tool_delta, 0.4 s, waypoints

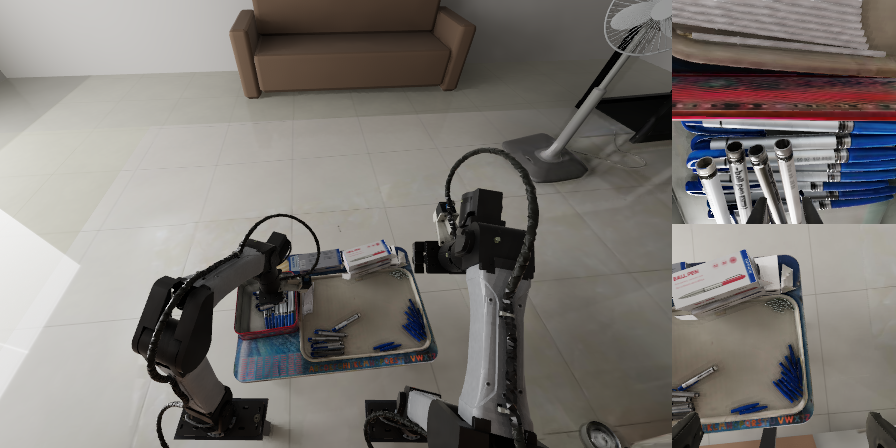R 230 512 325, 0 88 48, 100 0 0, 93. L -181 770 348, -1 100 -2, 17 -2 -99, 21. Camera 824, 0 76 64, 100 -1 0

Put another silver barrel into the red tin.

R500500500 L557522468501501486501
